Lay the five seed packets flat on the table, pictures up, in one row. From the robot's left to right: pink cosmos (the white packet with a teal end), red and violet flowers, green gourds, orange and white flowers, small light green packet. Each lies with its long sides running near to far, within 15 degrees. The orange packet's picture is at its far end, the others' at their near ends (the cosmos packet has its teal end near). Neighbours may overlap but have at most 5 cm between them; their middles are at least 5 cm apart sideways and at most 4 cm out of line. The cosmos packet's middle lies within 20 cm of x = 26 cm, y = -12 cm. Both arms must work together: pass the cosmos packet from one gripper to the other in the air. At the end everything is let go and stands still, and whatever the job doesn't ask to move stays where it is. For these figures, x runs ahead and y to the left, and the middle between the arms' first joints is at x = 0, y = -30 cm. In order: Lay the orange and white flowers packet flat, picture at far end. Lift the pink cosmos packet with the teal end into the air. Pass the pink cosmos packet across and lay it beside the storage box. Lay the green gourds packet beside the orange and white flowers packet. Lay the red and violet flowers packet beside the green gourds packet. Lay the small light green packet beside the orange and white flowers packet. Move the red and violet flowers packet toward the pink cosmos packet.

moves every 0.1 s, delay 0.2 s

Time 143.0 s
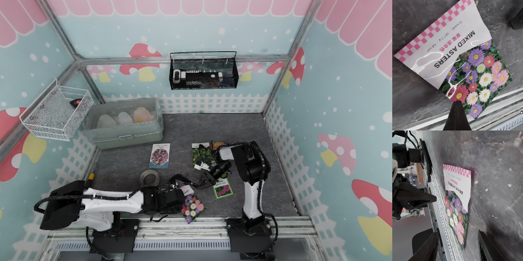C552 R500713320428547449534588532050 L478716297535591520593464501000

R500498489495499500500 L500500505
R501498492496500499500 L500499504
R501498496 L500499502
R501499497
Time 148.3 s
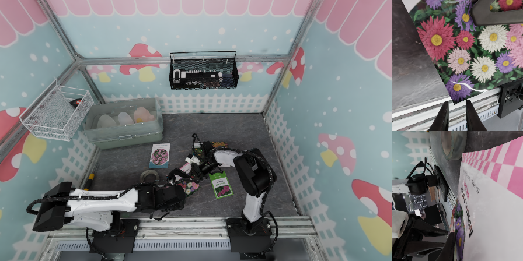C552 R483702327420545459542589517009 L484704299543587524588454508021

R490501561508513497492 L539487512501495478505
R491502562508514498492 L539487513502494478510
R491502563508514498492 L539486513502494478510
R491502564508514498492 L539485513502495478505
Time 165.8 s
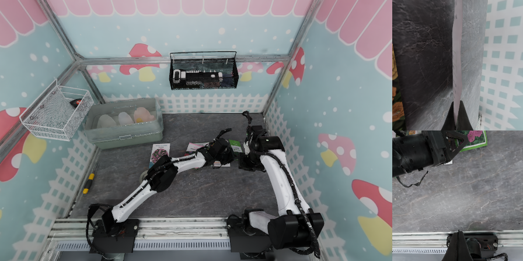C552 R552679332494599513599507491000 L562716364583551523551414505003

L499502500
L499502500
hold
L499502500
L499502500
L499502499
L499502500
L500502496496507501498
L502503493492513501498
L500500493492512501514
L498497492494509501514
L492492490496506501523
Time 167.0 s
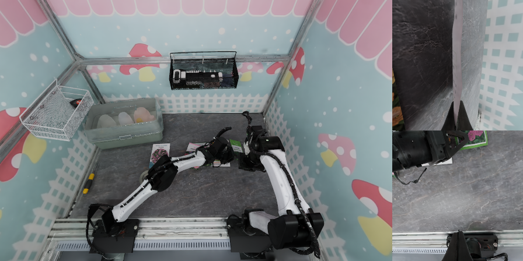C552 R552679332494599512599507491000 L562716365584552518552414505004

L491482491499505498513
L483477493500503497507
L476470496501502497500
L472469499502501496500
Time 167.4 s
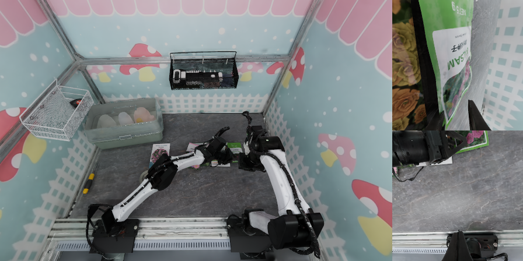C552 R552679332494599512599507491000 L558721363583555510555417507027

L472468501503501495500
L478459502503501494500
L485449502504502494500
L491449503510505499500
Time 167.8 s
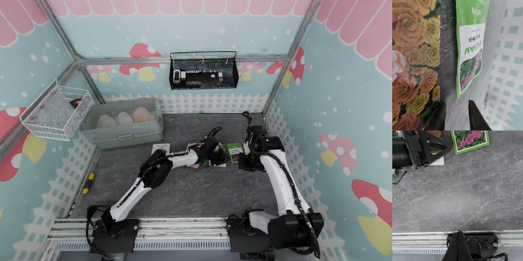C552 R552679332494599512599507491000 L547721361581558509557418509028

L493451502515509504500
L490456502519512509500
L486458505522513511500
L480459507523513513500
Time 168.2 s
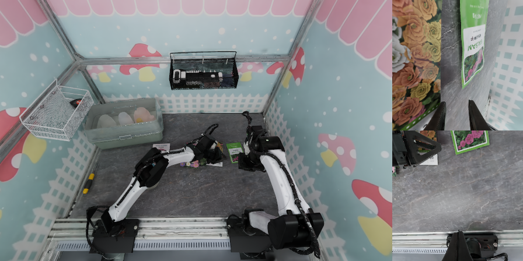C552 R552679332494599512599507491000 L542718362578562508562421503028

L475459508524512513500
L473458509525512513506
L472459509525512514506
L471462507525513514505
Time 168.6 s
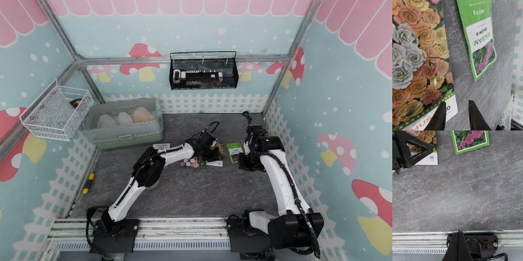C552 R552679332494599512599507491000 L535718363568573509573434482029

L470467506524513515500
L468470505524512516500
L468471505524512516500
L468471504524512516505
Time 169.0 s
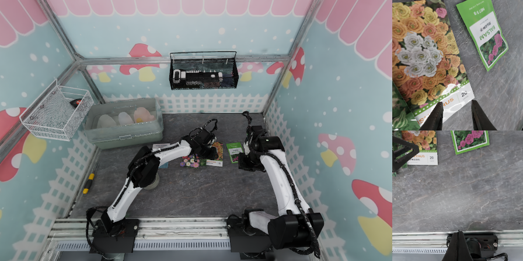C552 R552679332494599512599507491000 L525715364558580516578452461035

L470469504524512516505
R498506512498507501500 L471469504524512516505
R496512523497514503500 L472469503524512515500
R490517535497518504500 L474470502523511514500
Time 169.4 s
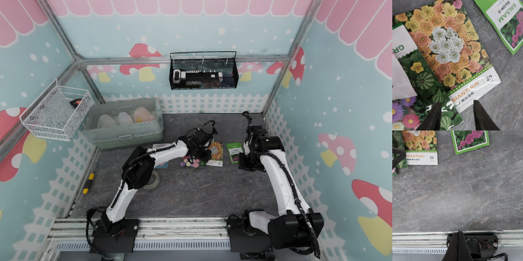C552 R552679332494599512599507490000 L514715365544586525579476444040

R484516542499519504500 L479470502521510512500
R480511544501519505500 L486468503520509509500
R474507545503518505500 L489468502520509507505
R472506545503519505500 L489468501520509507505
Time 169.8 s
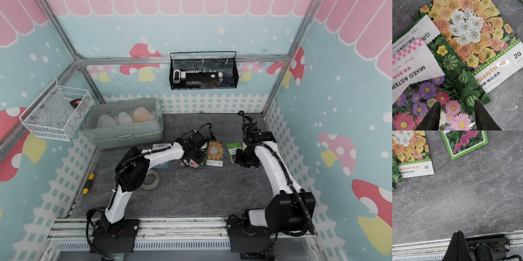C552 R551686340494600506596507474000 L503715365531589534575499433042

R470507543502518505500 L490468502520509506500
R469508542501519506500 L492467502520509506500
R468509541500519506500 L492468502520509506500
R468509539500519506500 L492468502520508506500
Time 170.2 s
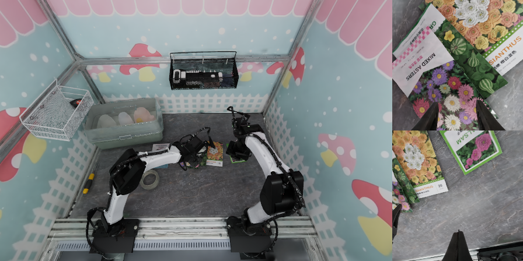C552 R544690353492599507590510459000 L496715364523588541566517427046

R466510538500518505500 L492469501520508506500
R465510537500519505500 L492469500521508506500
R465510536499518505500 L493470500520508505500
R464511535499519505500 L494470499520508505500
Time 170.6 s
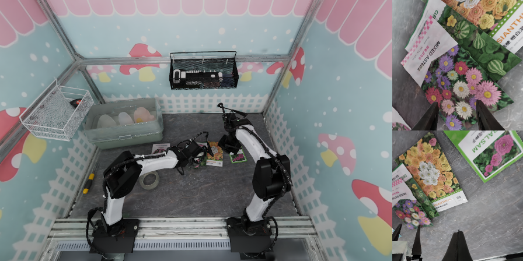C552 R535695364490599507582513443000 L490715363516585550556534424046

R464513534499519505500 L495470499521508505500
R464514531498518505500 L496471498521507505500
R463515530498518505500 L499473496521507505500
R463516530498518505500 L501473496521507505500
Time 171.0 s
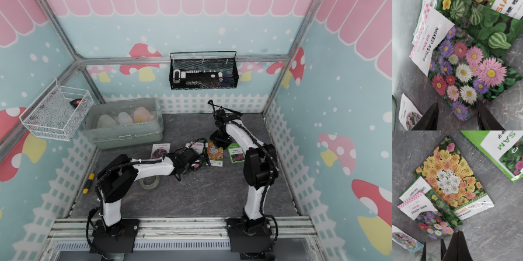C552 R526699375487599508570515430000 L484715360512580559543549424046

R463516529498518505500 L502474495520507504500
R462518528497518505500 L506474494520507504500
R462519526497518505500 L510475494520506504500
R464519522497517504500 L512475495519506503500
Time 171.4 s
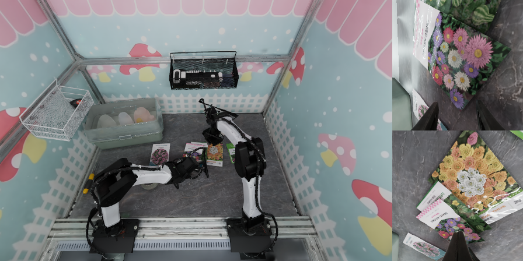C552 R516704385484598509557516419000 L480716356508573567528563428046

R473515514497513503500 L511475498516504500500
R477513511497513503500 L511478500516503501500
R480511509497513503500 L512480500515503501500
R480512509497513503500 L514482498515504502500
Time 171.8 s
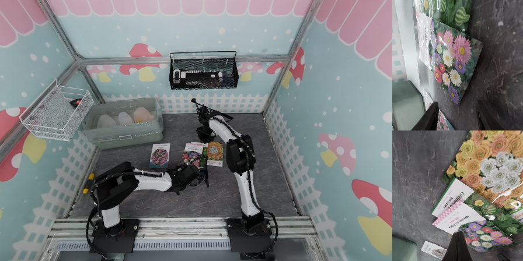C552 R507709392482598510543517411000 L482716353508565575516574434046

R480513507497511503500 L512487497513503502500
R483512504497508502500 L509489498511502501500
R487512502498505501500 L509488499510502501500
R490512501498503501500 L509487500511502501500
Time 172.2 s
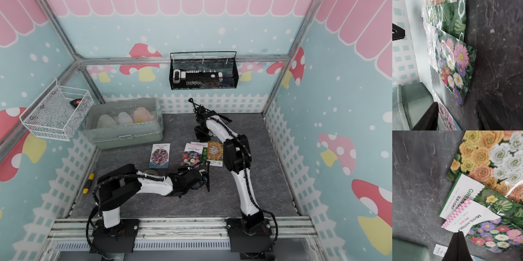C552 R504711395481598511532517407000 L484714352508558581508581441046

R492513500 L510487500511503502500
R493517499 L510488499511503503500
R494519498 L510488498512503503500
R494519497 L509487499510502500500
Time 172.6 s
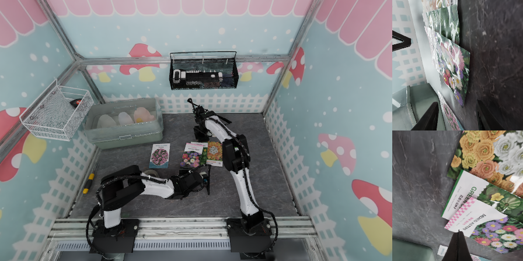C552 R502712396480597512528517406000 L485715351508553584500584447046

R495517496497499499500 L507486500507501498500
R495515496497499499500 L506485501506500496500
R495514495497499499500 L506485501505499495500
R496514495497499499500 L506486501504499494500
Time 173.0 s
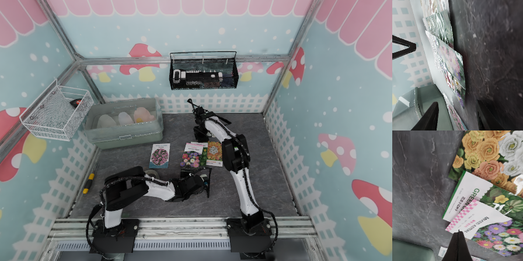C552 R502713397479597512528518406000 L486715351508549587493587451046

R496514495497499499500 L505487500504499494500
R496512495497499499500 L505488500503499495500
R497508496 L504490499502499496500
R498503498 L503492500501499497500
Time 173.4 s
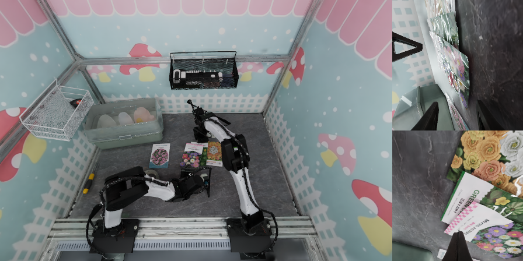C552 R502715396480597511528517405000 L487714351509547588495588453046

L502492501501499497500
L502493501501499497500
L502493501
L502495501
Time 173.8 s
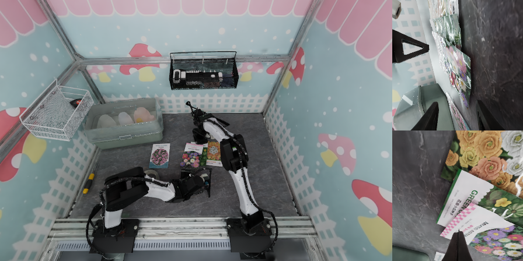C552 R501717395480598510529515405000 L487713351509546588496589454046

L502497500
L502499500
L502499500
hold
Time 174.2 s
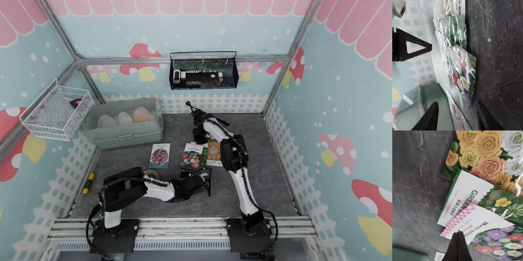C552 R501717395480598510529515405000 L487712351509545589498589455046

hold
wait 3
R491498501 L499500500500495501500
R481498503 L499499501499489501500
R482508503 L499502501499490501500
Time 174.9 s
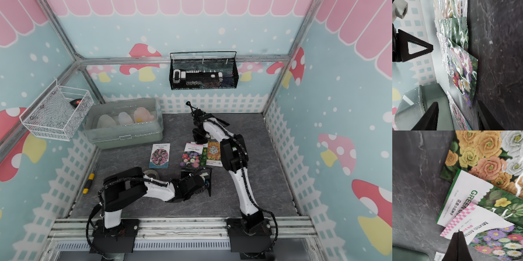C552 R501717395480598509529515405000 L488711351509545589499589455046

R487520499 L494513500499493503500
R496528496 L486526499497496507500
R500530500 L487529499497498508500
R499522504 L488525500497498507500
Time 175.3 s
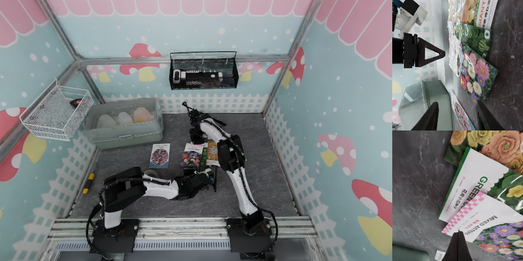C552 R496719395480598509529515405000 L490706352505543590508590457046

R499515506 L489522502498498506500
R500511504 L490520502498499506500
R501511501 L491519502498499506500
R501511500 L491518502498499506500
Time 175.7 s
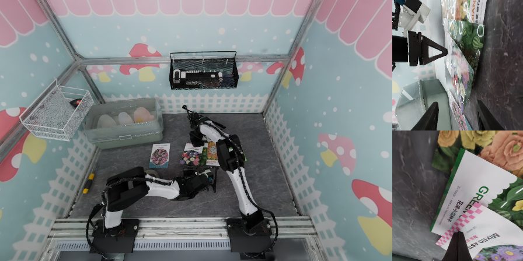C552 R496723395479597510529515405000 L490709352504544590506590456046

R502510499 L491517503498499505500
R502510499 L492518505498499505500
R502509499 L492518508498499505500
R502509498 L492518511498500505500
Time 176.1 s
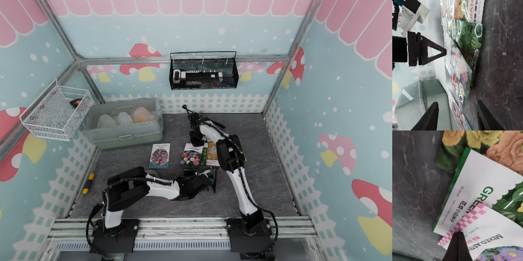C552 R496724396479597510529516406000 L490709352504544590506590456046

R502508498 L493517514498500505500
R502508498 L495516516498500504500
R502508498 L496517517498501504500
R502508498 L498516520498502504500
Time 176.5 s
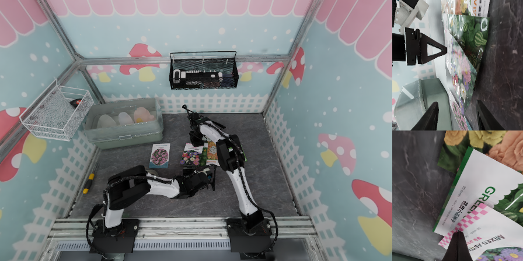C552 R496724396479597511529517406000 L488710355501543590506590457046

R502507498 L500515522497502503500
R502507498 L501514524497502503500
R502507497 L502513524497502502500
R504507494497501498500 L500511522498502502494
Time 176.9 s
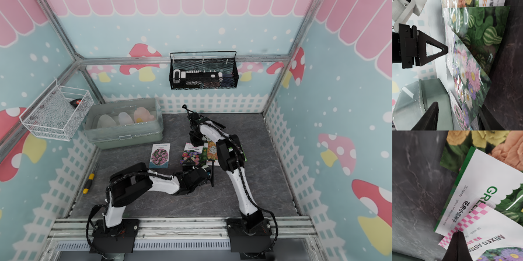C552 R495724397478597512528518406000 L487711360500543590505590457046

R504506493496500498500 L499510518498502502494
R504504493496500498500 L501506513498503502477
R504502492496500498500 L502502512498503502480
R504495493496500498500 L501496512498502502469
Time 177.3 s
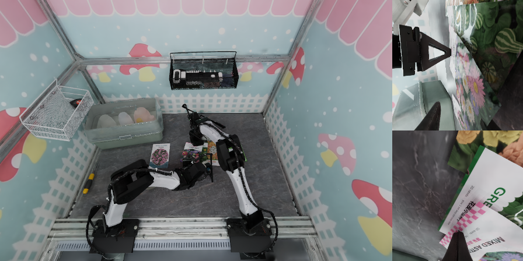C552 R495723398478597514528520406000 L487710366500544590505590456036

R505488493496500497500 L500490512498501502478
R506475499496500497500 L499486509498501501493
R506463504496500498500 L497487506497501501500
R512460508 L496487502
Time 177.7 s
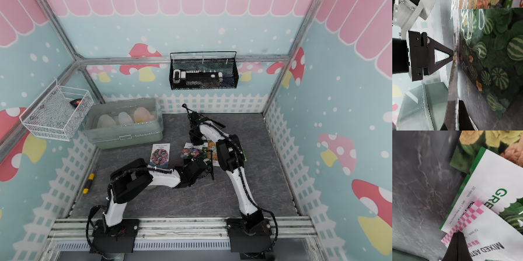C552 R495723398479597513528519406000 L489707368500544590503590456004

R518459510 L496489499
R524461511 L495493494
R524463513 L495496491
R529465513503498502500 L494500493
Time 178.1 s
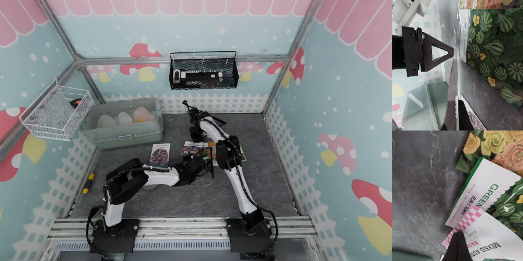C552 R498718399481598508527513405000 L488703368501544590504590456004

R534466511504497502500 L495503494498501502497
R526469508504497502500 L495506495498501503497
R529465509505497503500 L483498499496496505497
R530460508506496504500 L472489502494492507497
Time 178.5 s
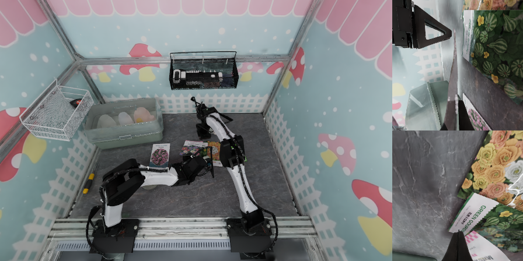C552 R509715402483598506526510404000 L488700367501544590505590456004

R530458508507496504500 L467482505494490507497
R535454508508496504500 L461488510494488507497
R538449507509497504500 L452502512493486508497
R533445506510496504500 L452515510492487510497
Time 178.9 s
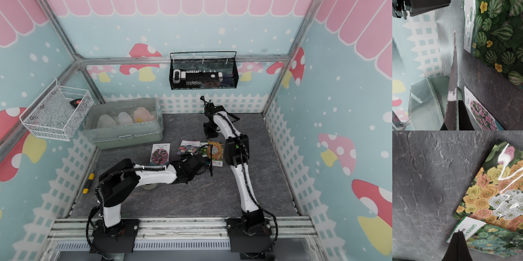C552 R519716403484599502526506404000 L484696367495547588504588453004

R532442506511496504500 L465521504493491508497
R529444504511496504500 L481520500496495506497
R526448503510496504500 L490521499497498504497
R521451502510496503500 L491523499497499504496
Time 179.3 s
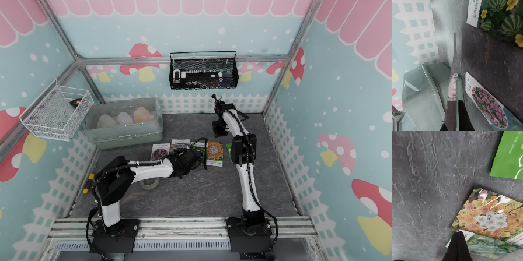C552 R532713403484599502525506403000 L473697371483551585505586450004

R517453502510496503500 L491524499497499504497
R513453502511496503500 L492525498497499504497
R510453502511496503500 L493523499497499504497
R509453503511497503500 L493523499497499504497
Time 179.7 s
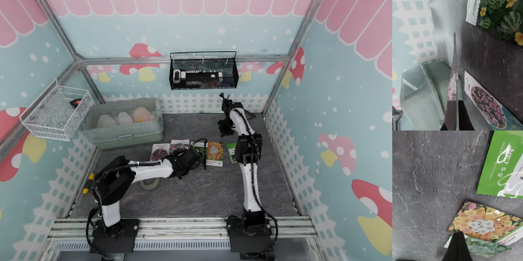C552 R540710403483599501526506404000 L472698370483551584505586450004

R508454505511498503500 L493523499497499504497
R508456504511498503500 L493522499497499504497
R508455504511498503500 L493523499497499504497
R508455505511498503500 L493522499497499504497
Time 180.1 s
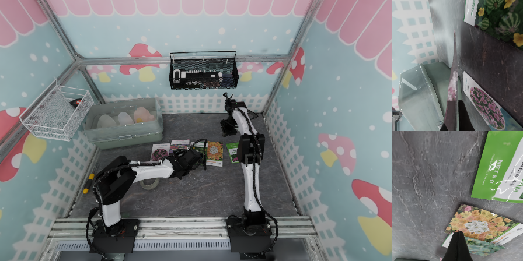C552 R543709402483598501527505404000 L472699370482551584506586450004

R505455505512498502500 L492522499497499504497
R502456506512498502500 L492521498497499504497
R500456506512497502500 L492520498497499504497
R499457508512498502500 L492520498497499504497
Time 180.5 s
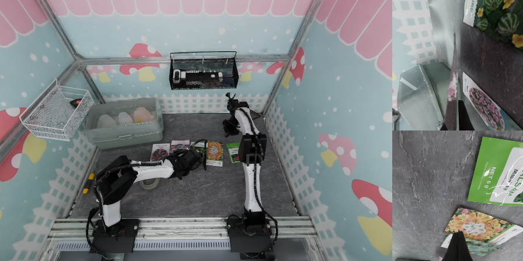C552 R546709401482598500527505404000 L472699370482551584506586450004

R499458508512498502500 L493520499497499505497
R499458508512498502500 L493517499497499504497
R499459507511498502500 L495510500498499503497
R500465507510499502500 L496502501
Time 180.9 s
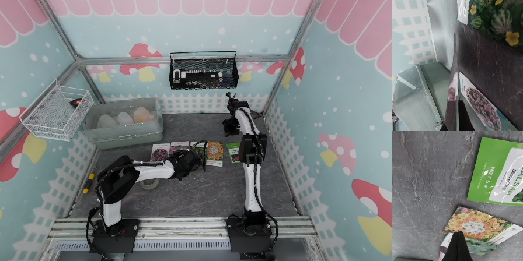C552 R546707401482598501528506404000 L472703370481552584504585448004

R501478504506500501500 L498500501
R501494501
R500505500
R499508500
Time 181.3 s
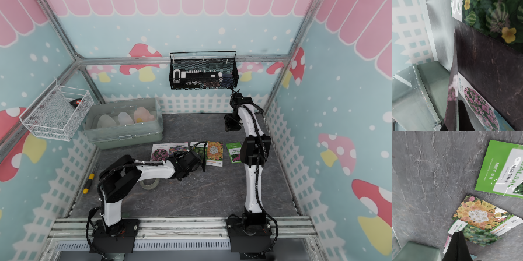C552 R546696403480597511528517406000 L471704370480552583503585448004

R499508500
R499508500
R499507500
R500507500
R499507500
R500507500
R500506500
R500504500
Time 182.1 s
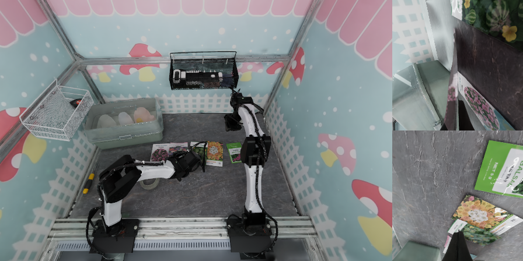C552 R546696403480597511528516405000 L470704370479552583503585448004

hold
hold
hold
L501500499500501499514
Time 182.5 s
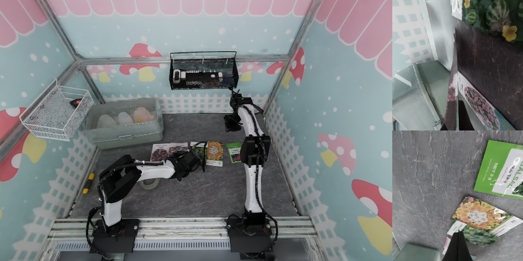C552 R546697403480598510528515405000 L470704370479552583503585447004

L500500499500501499513
L500503494500501500522
L501507489500501499512
L501514481500501499506
